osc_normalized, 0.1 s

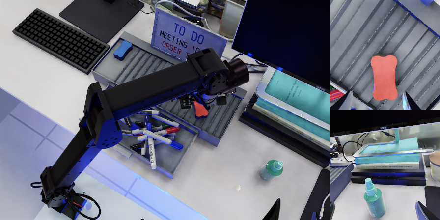R 241 -256 165, 98 19 -7, 18 -97 -17, 88. L 413 72 130, 25 15 -96, 57 -82 2, 54. Camera 25 -26 867, 38 21 -90, 48 -88 0

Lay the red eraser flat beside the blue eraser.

[0.000, 0.000, 0.000, 0.000, 0.000, 0.000, -1.00, -0.004, -0.017, 0.003, -0.005, 0.001, 0.012, -0.24]
